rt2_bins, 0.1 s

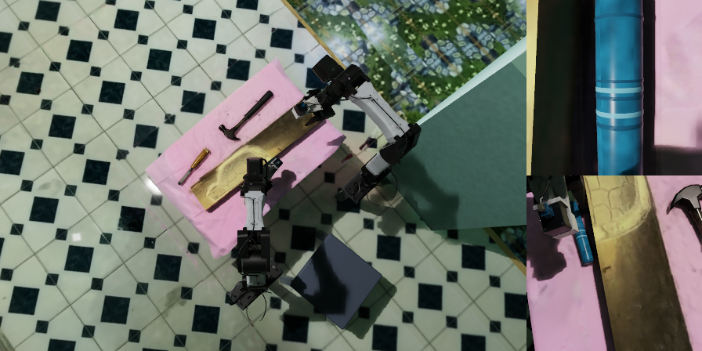R 304 -199 261, 16 58 -80, 97 -25 1, 46. L 287 19 21, 20 -33 -92, -98 -3 -20, 34. Camera 77 201 1420, 15 -14 -98, -67 -74 0

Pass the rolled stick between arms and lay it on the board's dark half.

0 128 128 128 128 128 128 130 128 128 128 128 128 128 181
